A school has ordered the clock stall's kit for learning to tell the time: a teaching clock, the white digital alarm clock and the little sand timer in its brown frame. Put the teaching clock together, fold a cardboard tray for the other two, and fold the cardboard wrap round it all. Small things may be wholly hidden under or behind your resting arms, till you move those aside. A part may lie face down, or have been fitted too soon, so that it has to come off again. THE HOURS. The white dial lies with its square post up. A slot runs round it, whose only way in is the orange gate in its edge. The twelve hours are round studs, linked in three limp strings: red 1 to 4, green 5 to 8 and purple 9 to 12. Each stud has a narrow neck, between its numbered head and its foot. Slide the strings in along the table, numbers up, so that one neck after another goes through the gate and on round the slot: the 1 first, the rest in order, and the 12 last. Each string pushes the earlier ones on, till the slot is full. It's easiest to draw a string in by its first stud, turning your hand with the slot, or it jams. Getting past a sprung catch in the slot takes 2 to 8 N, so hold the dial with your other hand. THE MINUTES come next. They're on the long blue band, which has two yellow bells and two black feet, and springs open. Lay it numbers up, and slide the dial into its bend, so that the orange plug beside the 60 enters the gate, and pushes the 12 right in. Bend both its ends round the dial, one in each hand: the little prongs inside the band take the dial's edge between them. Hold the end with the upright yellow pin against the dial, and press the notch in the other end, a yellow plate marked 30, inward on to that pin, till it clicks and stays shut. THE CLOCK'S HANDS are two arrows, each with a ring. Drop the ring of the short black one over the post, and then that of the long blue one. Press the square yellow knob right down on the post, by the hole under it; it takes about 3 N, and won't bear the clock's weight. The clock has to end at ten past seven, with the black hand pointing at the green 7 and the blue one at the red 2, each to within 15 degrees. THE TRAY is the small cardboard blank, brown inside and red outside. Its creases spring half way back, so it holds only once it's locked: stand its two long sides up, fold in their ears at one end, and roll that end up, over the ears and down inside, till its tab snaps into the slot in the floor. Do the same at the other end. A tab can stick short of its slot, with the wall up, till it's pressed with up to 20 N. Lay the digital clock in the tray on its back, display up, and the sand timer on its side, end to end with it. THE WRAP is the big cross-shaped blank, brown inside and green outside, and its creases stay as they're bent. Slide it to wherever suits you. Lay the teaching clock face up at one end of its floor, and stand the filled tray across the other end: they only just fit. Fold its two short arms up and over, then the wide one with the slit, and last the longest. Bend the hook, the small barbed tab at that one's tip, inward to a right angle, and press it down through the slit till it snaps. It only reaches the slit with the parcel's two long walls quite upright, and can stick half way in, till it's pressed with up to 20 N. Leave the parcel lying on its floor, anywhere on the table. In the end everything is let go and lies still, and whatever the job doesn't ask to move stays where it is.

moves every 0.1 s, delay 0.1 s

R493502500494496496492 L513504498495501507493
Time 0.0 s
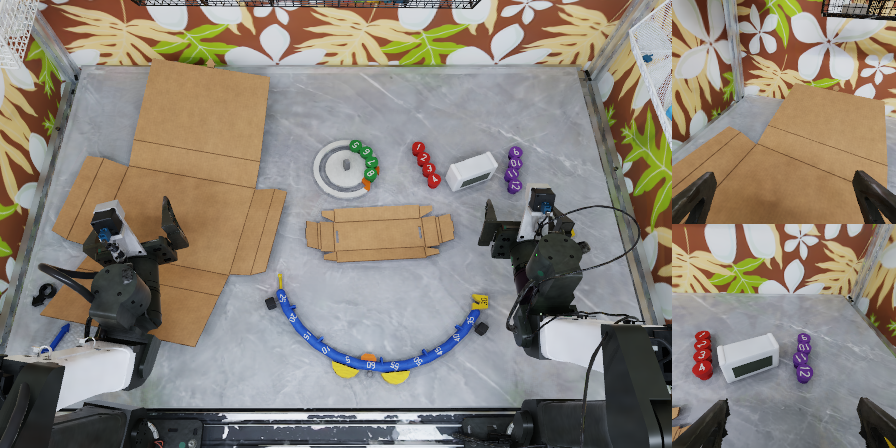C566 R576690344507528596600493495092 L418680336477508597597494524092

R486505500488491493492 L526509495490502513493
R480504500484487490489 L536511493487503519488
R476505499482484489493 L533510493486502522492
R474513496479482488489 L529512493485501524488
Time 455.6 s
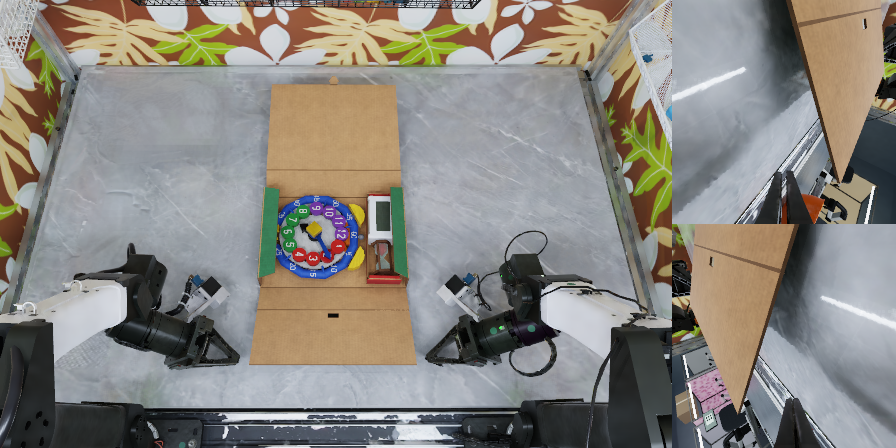C566 R536707281420557481558581501000 L458706279579558479559419500000

hold
hold
hold
hold
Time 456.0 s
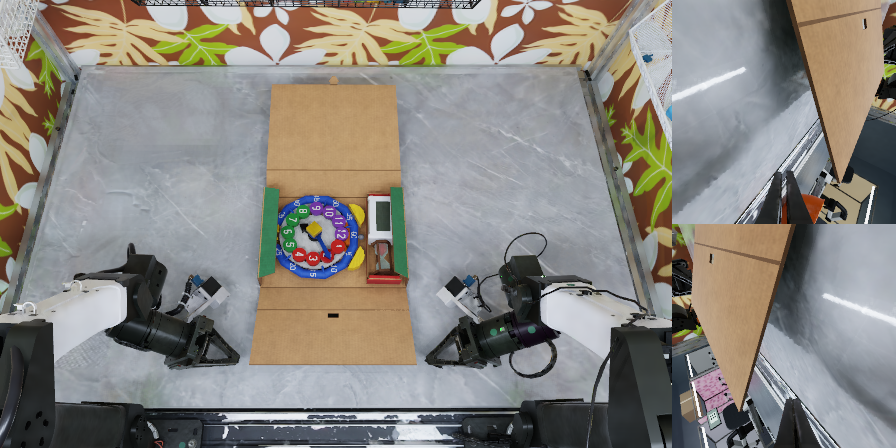C566 R536706280420557480558581500000 L458706279579558479559419500000

hold
R490500500 L511500500
R480501500 L521501499
R473501502 L528501500
R472500509 L530501501
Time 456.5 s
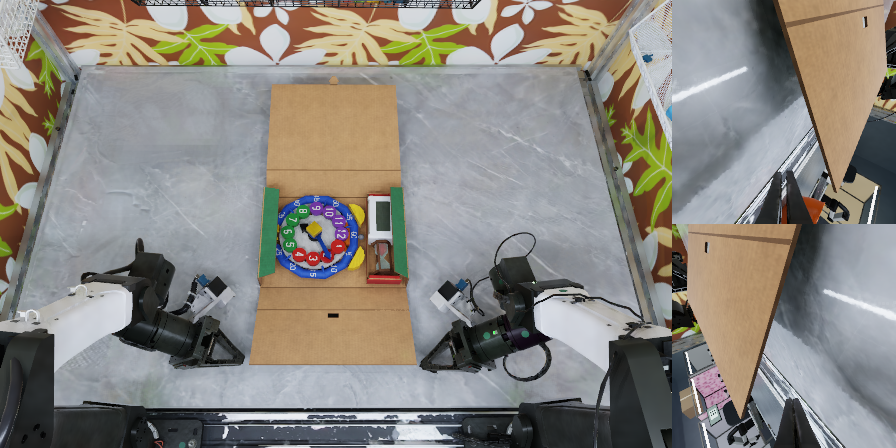C566 R530707277422558477559581501000 L463706277577560477561421497000

R477498513502504501500 L525498506499496498500
R481495515502504502500 L520496507499496497500
R488485519503504502500 L513486512499496497500
R492476523503503502500 L509477516500498496500
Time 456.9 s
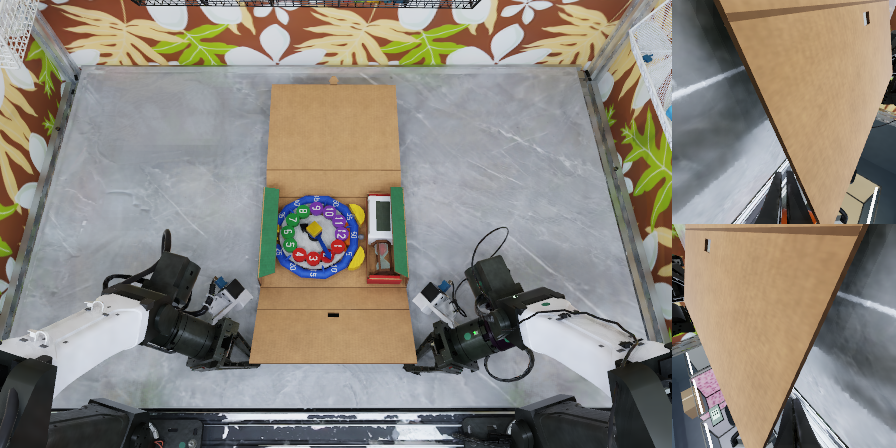C566 R526707278422558476560580496000 L467706278577560477562421501000

R494466529505501503500 L508466522502499496500
R494461533506500503500 L507461525502500496500
R496460533506499503500 L506460526502501495500
R497462532505499503500 L505462526501501496500
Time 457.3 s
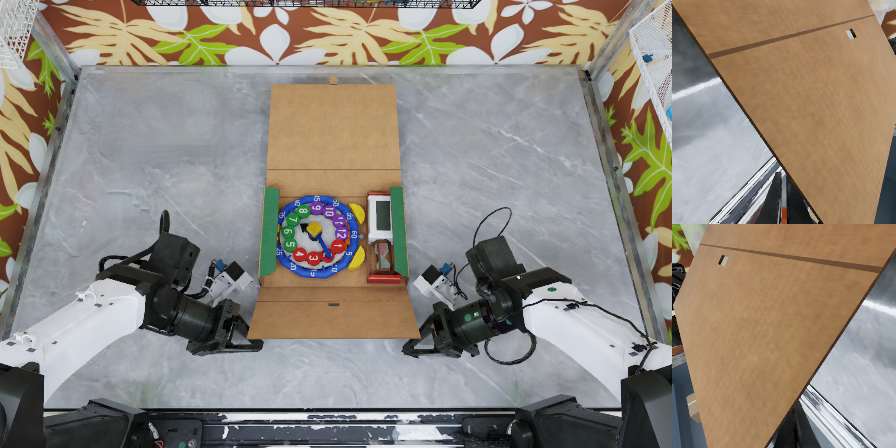C566 R525697286421558480560580496000 L468696286577560480562421501000

R498466534504498502500 L505466527500502496500
R498470535503498502500 L504471528499502496500
R498475538503498502500 L504476532499502496500
R498478540504498502500 L504478534499502496500
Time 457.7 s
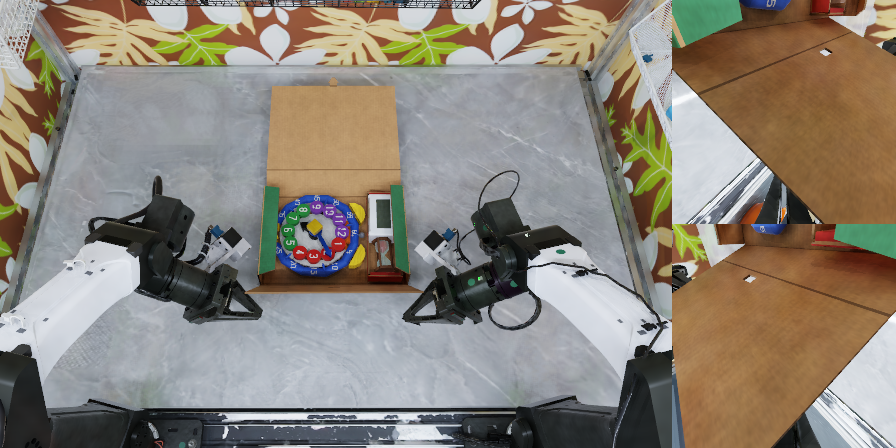C566 R525687298421558480560580497000 L469686298577560480562421501000

R499482541504498502500 L504483535500502496500
R499486541504498502500 L504486536500502496500
R499491538503498502500 L504491533501502496500
R500494535503499502500 L504494532501502496500
